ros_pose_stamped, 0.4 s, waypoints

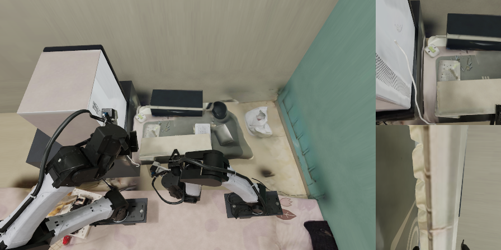R 240 42 45, 100 1 -7, 7 2 100, 30. L 189 213 314, 82 -3 -57, -3 -100 1, 91. Camera -187 -7 902, 56 -1 -83, -5 -100 -2
right_pose: {position: {x: 0.2396, y: 0.0423, z: 0.0452}, orientation: {x: 0.511, y: 0.525, z: 0.480, w: 0.482}}
right_gripper: {position: 0.0300}
left_pose: {position: {x: 0.1889, y: 0.2135, z: 0.3141}, orientation: {x: 0.885, y: -0.010, z: 0.465, w: 0.010}}
left_gripper: {position: 0.0912}

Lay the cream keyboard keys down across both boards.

right_pose: {position: {x: 0.2384, y: 0.0444, z: 0.0413}, orientation: {x: 0.512, y: 0.522, z: 0.479, w: 0.485}}
right_gripper: {position: 0.0000}
left_pose: {position: {x: 0.1892, y: 0.2136, z: 0.3142}, orientation: {x: 0.885, y: -0.009, z: 0.466, w: 0.009}}
left_gripper: {position: 0.0918}
